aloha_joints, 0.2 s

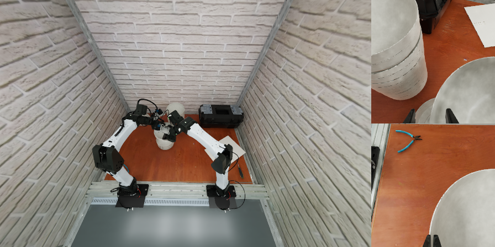R joints 48 109 115 -62 -28 -36, 262 92 270, -1 69 -72, 100 3 1, 2. L joints -10 98 91 -44 42 40, 407 120 256, 34 -74 -57, -91 -41 -1, 28. Camera -112 -50 877, 64 0 -77, 1 -100 1
[-0.167, 1.705, 1.591, -0.770, 0.738, 0.706, 0.30, 0.834, 1.895, 2.013, -1.077, -0.490, -0.624, 0.02]

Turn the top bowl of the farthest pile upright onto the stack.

[-0.169, 1.707, 1.596, -0.779, 0.738, 0.700, 0.00, 0.833, 1.895, 2.010, -1.073, -0.488, -0.620, 0.00]
